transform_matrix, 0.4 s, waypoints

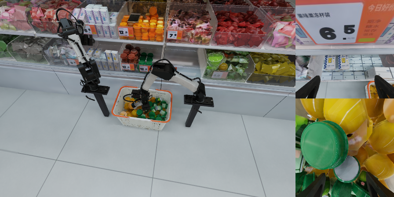R 14 5 183, -1 -3 -100, 92 39 -2, 73. L 192 442 686, 83 -2 -55, -2 -100 1, 94. Camera -677 -130 1198, 62 10 -78, 15 -99 -1
right matrix: -0.388 0.921 -0.005 0.014 0.921 0.388 -0.028 0.005 -0.023 -0.015 -1.000 0.183; gripper: 0.073
left matrix: 0.554 -0.018 0.833 0.192 -0.003 -1.000 -0.020 0.442 0.833 0.009 -0.554 0.686; gripper: 0.094

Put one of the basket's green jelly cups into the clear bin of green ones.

right matrix: -0.396 0.918 0.008 0.016 0.918 0.396 -0.035 0.002 -0.036 -0.007 -0.999 0.149
left matrix: 0.553 -0.019 0.833 0.192 -0.003 -1.000 -0.021 0.442 0.833 0.009 -0.553 0.686
